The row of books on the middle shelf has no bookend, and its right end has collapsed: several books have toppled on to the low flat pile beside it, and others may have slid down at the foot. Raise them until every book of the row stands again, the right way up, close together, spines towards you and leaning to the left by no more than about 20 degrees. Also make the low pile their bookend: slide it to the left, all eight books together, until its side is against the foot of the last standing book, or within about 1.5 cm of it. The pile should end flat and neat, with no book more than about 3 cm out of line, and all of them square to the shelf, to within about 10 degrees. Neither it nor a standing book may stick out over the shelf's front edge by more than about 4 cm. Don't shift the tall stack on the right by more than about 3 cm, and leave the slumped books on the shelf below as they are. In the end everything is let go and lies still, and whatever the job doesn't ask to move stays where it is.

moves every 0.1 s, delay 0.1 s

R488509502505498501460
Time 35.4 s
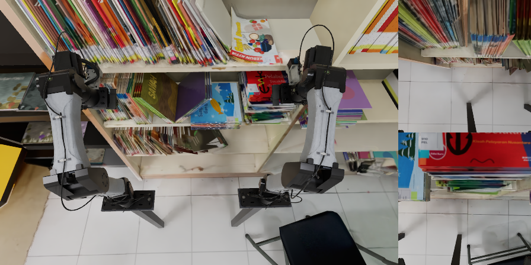C560 R578650372499589546600499504092 L417652369499589545600500502092

R476518503511495502460
R474517500511495503460
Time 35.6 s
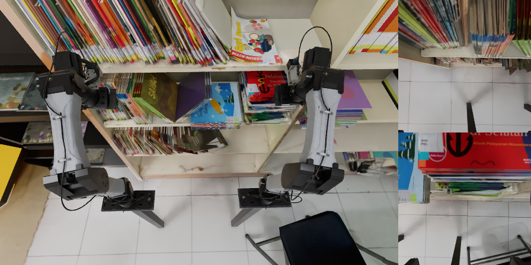C560 R577653374498588548600499506062 L417652369499589545600500502092

R470515496512494504460
R466516500515494505460
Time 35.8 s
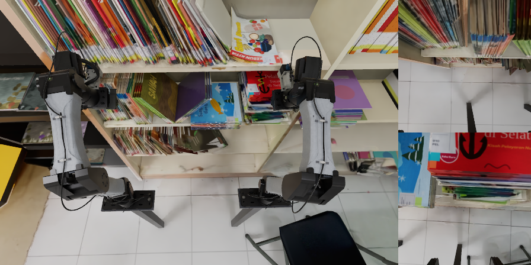C560 R573657374496584554600499509031 L417652369499589545600500502092

R469517499512494505478
R469518499511495506500
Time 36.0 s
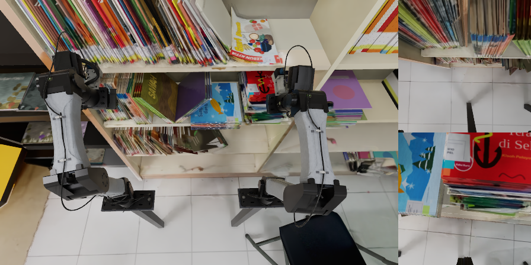C560 R568660374493579560599499513001 L417652369499589545600500502092

R467518503514494506500
R471517501511495505500
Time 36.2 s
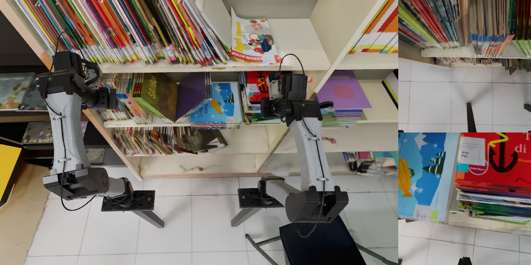C560 R563664375489574566599501517000 L417652369499589545600500502092

R471518501511495505500
R469518506513495505500
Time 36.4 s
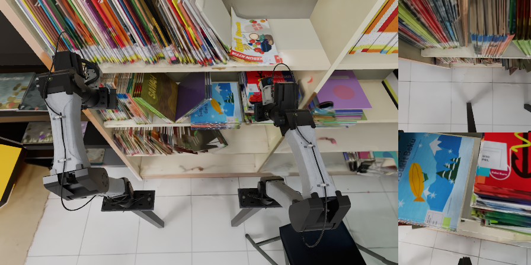C560 R558667376483569570598502521000 L417652369499589545600500502092

R474517503511496504500
R475519504510497504500
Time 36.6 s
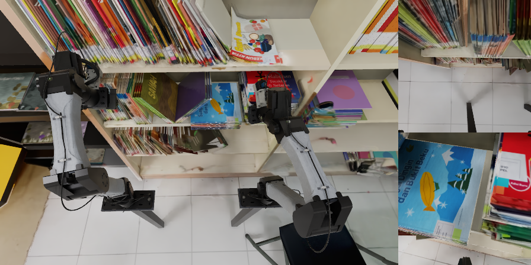C560 R552671377479563575597503526000 L417652369499589545600500502092

R473518507513496504500
R476516505511497503500
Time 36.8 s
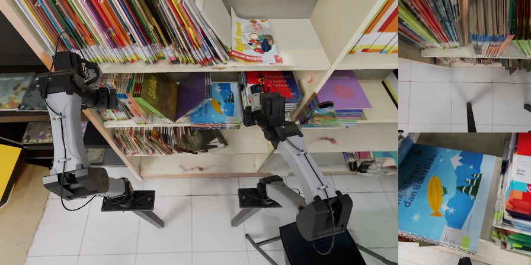C560 R547673379475557578596503529000 L417652369499589545600500502092

R477519505510497503500
R477516508511497503500
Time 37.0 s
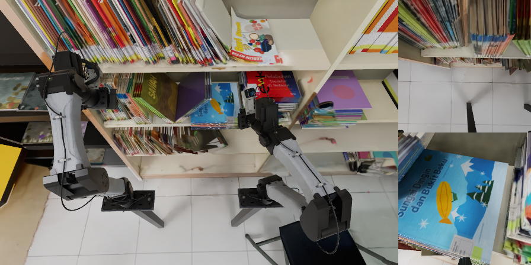C560 R543677380471551581595502532000 L417652369499589545600500502092

R477519507509496503500
R486518503504498501500
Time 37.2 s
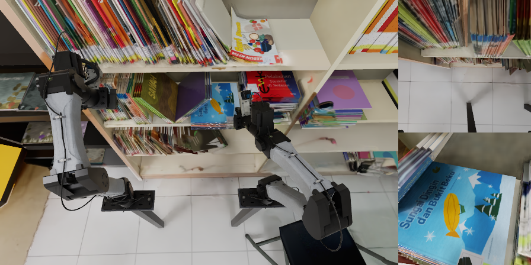C560 R538678382468543584594502535000 L417652369499589545600500502092

R488513502504499501500
R488508503505499501500
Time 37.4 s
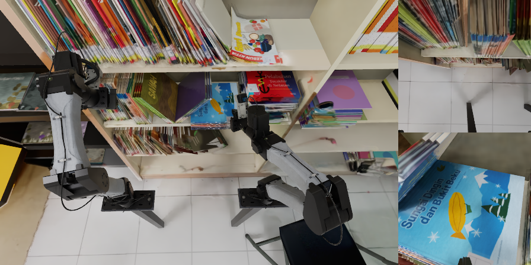C560 R536682383466541585593501537000 L417652369499589545600500502092

R487510503505498501500
R490511502503499501500
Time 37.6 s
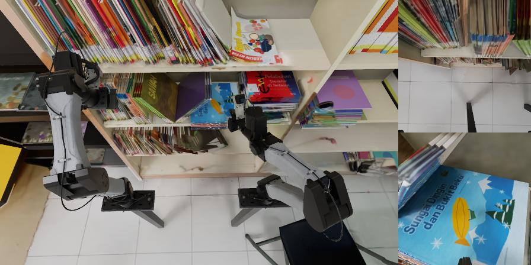C560 R534682383465537586593501538000 L417652369499589545600500502092

R491509501503499501500
R492506501503499501500
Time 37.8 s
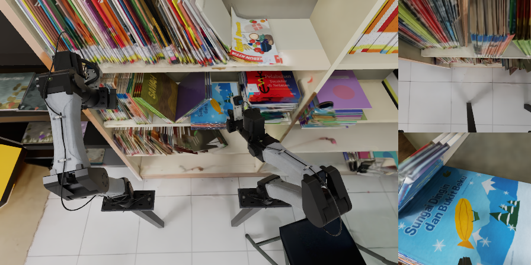C560 R532684384464535586592500539000 L417652369499589545600500502092

R492506501503499501500
R492506501503499500500
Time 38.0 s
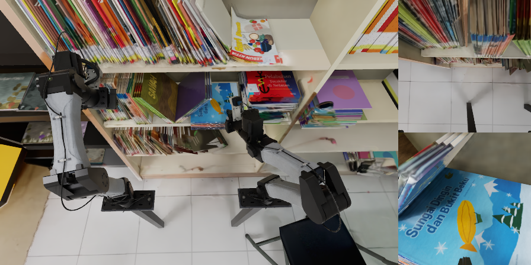C560 R531685385463533587592500539000 L417652369499589545600500502092

R492506501503498500500
R495505500
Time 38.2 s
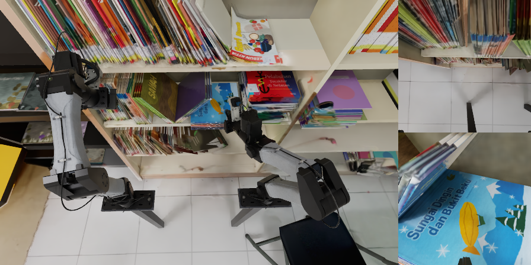C560 R530686385462532587592500540000 L417652369499589545600500502092

R497503499
R497501498
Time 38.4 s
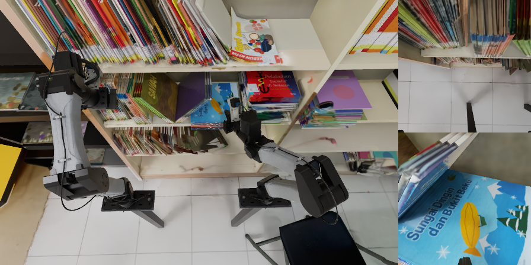C560 R530687385462531587592500540000 L417652369499589545600500502092

R497499498
R497499498
